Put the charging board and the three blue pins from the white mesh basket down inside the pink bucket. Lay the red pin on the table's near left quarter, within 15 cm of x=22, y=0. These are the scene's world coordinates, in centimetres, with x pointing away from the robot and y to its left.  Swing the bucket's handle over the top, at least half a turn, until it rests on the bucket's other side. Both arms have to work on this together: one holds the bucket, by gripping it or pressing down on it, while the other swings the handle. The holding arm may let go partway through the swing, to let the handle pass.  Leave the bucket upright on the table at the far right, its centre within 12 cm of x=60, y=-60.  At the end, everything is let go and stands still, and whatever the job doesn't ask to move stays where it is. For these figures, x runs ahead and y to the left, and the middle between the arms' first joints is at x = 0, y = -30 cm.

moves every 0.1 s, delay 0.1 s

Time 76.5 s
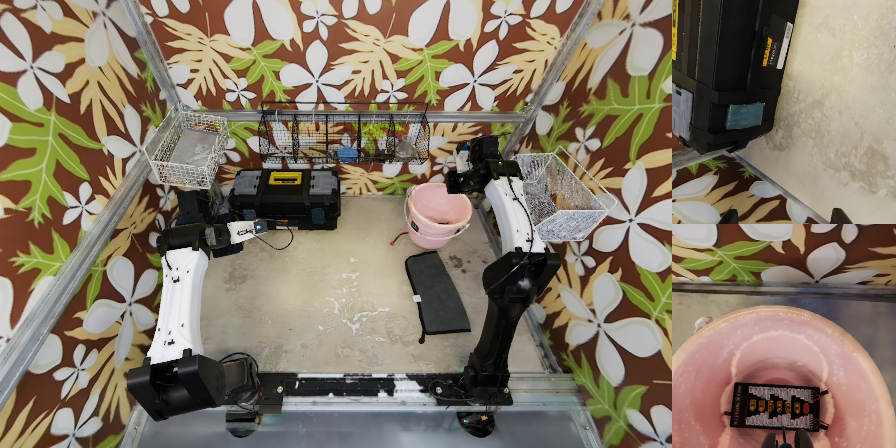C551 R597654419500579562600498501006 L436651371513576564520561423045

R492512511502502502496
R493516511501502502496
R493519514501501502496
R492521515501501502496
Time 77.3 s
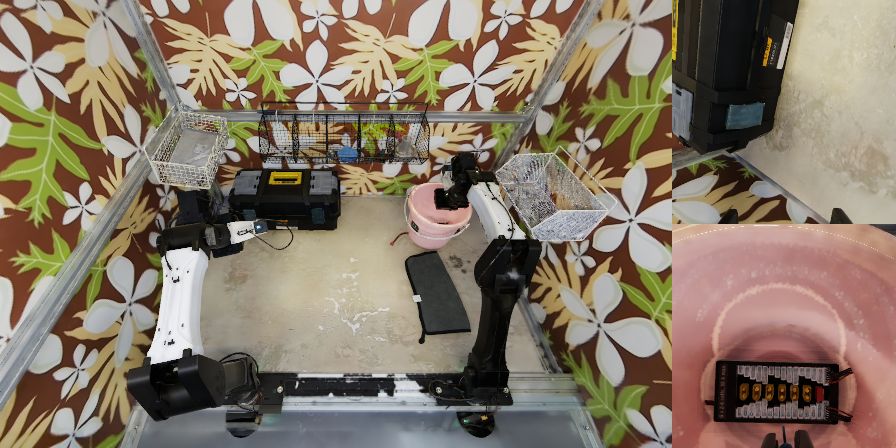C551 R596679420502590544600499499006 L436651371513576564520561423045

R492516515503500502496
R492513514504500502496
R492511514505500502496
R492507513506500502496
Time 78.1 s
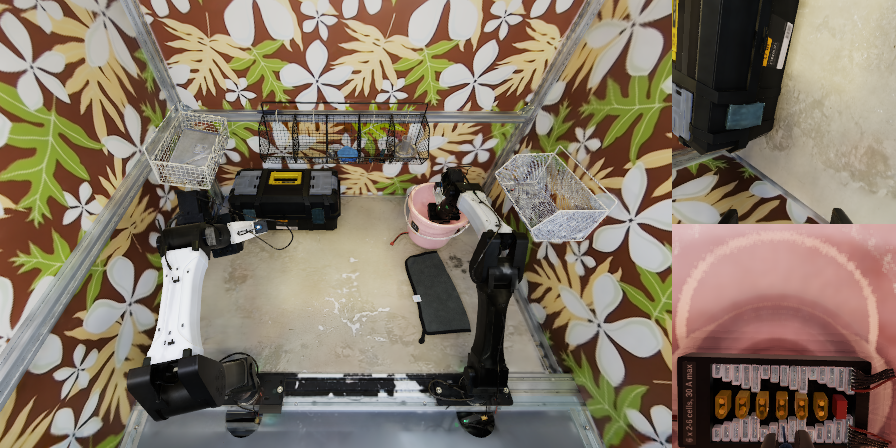C551 R596698419501594534600499499006 L436651371513576564520561423045

R492493516509500502496
R492492515509500502496
R492493515509500502496
R492495514508500502496
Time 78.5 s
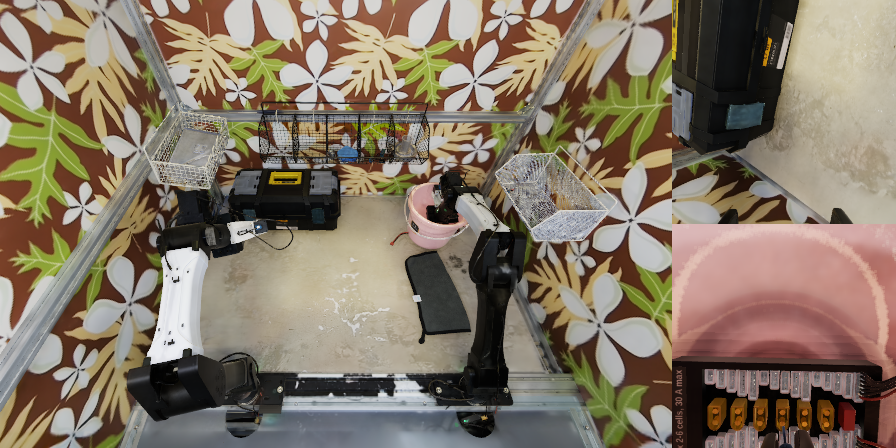C551 R596701419501594534600499499006 L436651371513576564520561423045

R492492514508500502496
R493492514508500502496
R493492513508500502496
R492491513508500502496
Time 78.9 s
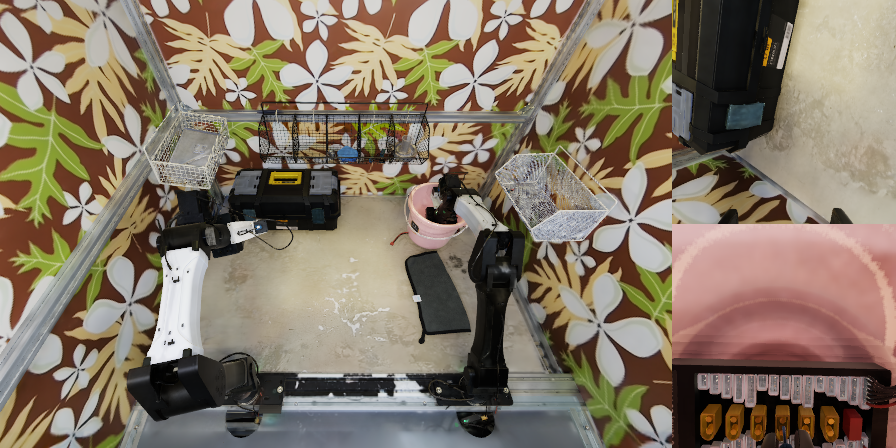C551 R596704419501594533600499499006 L436651371513576564520561423045

R492490513508500502496
R493487514509500501496
R493486514509500502496
R493485514509500502496
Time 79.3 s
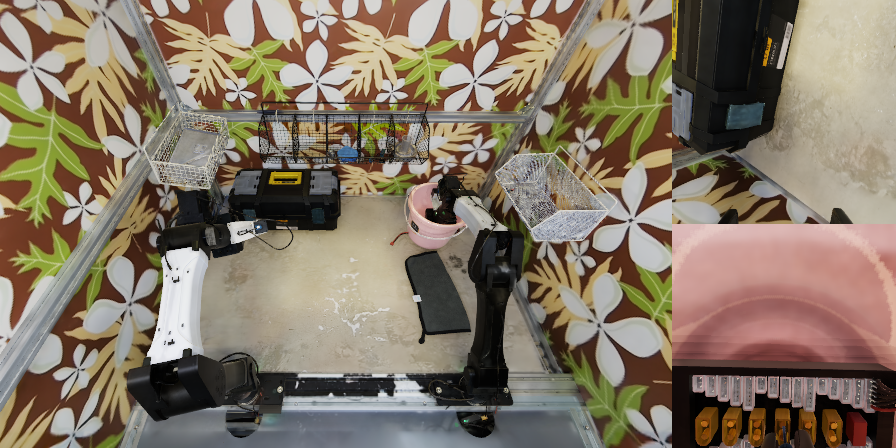C551 R596705419501594533600499499006 L436651371513576564520561423045

R492484514509500502496
R493485512508500502496
R494486509506500501496
R497487506505500501496
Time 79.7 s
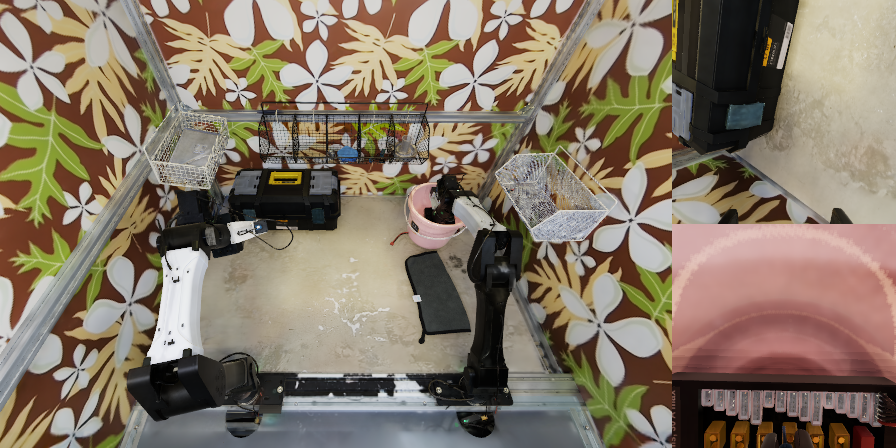C551 R595705421501593536600499499006 L436651371513576564520561423045

R499488503504500501496
R501488502
R500489501
R500491501
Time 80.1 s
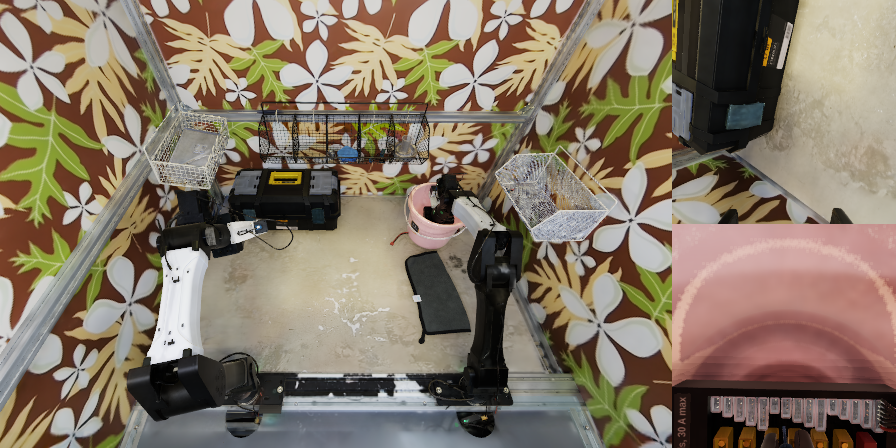C551 R594703422501592539600499499006 L436651371513576564520561423045

R500496500
hold
hold
hold
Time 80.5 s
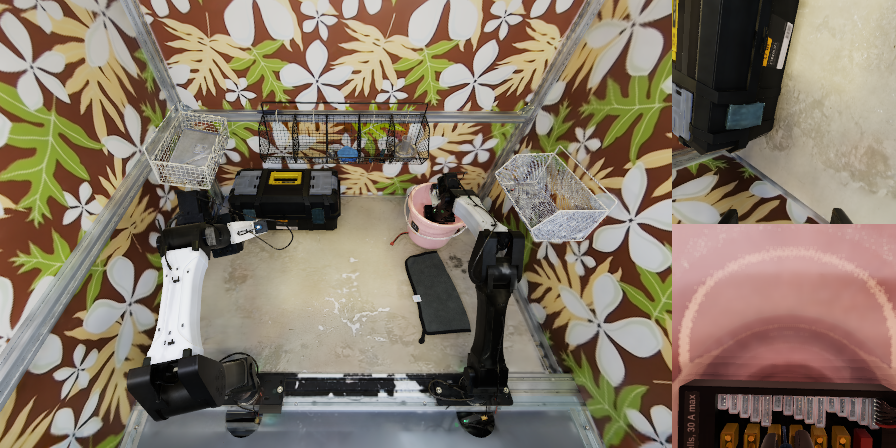C551 R594702422500592540600500499006 L436651371513576564520561423045

R500500500499500500514
R500500500499500499510
R500500500499500499507
hold
hold
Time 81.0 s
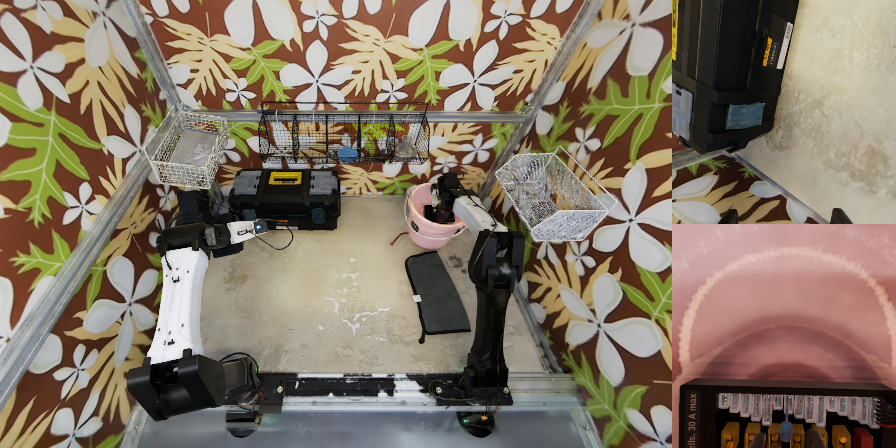C551 R594701422500592540600500499015 L436651371513576564520561423045

R502501500
R501499500500500500500
R501496500
R500485501501500500500
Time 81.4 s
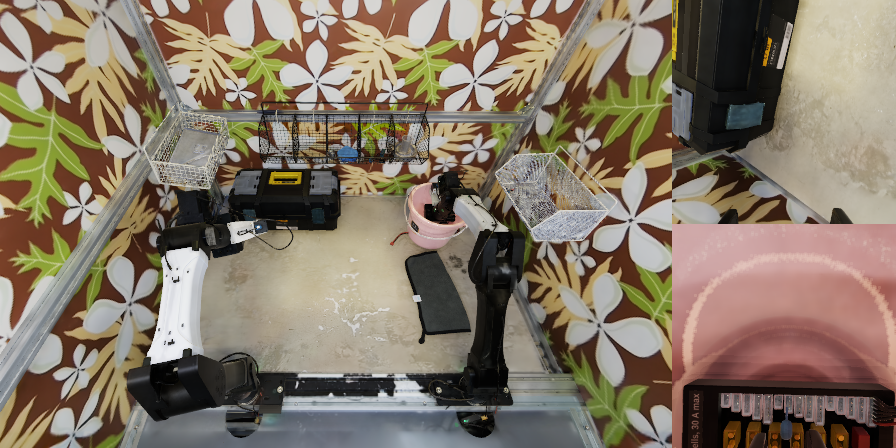C551 R594700422500592540600500499015 L436651371513576564520561423045

R500475502502500500500
R500466502504500500500
R500462500504500500500
R500458498505500500500
